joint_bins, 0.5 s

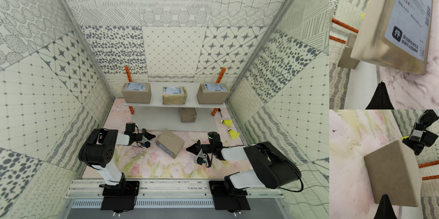R joints 15 89 17 24 -62 -107, 206 -100 61, 8 93 -36, 51 27 82, 0. L joints -4 103 33 19 63 106, 305 134 56, 22 -91 -35, -60 16 -79, 0. Camera -36 57 783, 63 0 -77, 0 -100 0

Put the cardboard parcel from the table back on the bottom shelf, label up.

143 136 122 157 136 128 0 118 139 134 142 120 134 0
